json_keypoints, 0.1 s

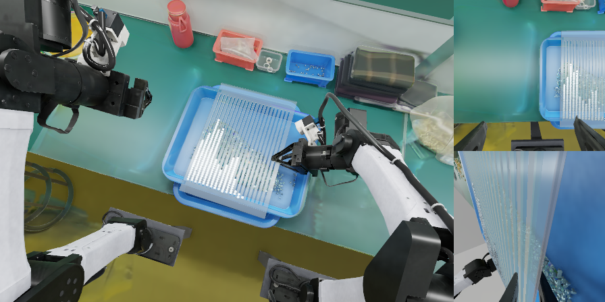R 299 -64 83, -7 76 -65, 3 -65 -76, 19. L 270 271 302, 46 -1 -89, -1 -100 1, 91. Camera 94 17 700, 29 9 -95, 29 -96 0
{"right": {"points": [307.6, -154.6, 160.5, 298.0, -50.9, 97.7, 299.2, -76.2, 67.9]}, "left": {"points": [215.1, 272.1, 408.1, 270.1, 215.3, 302.1, 270.8, 326.4, 301.2]}}

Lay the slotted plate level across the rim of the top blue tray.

{"right": {"points": [302.3, -161.3, 159.6, 294.8, -72.7, 74.8, 295.2, -116.3, 45.5]}, "left": {"points": [214.9, 272.1, 408.2, 269.8, 214.9, 302.2, 270.6, 326.7, 301.2]}}
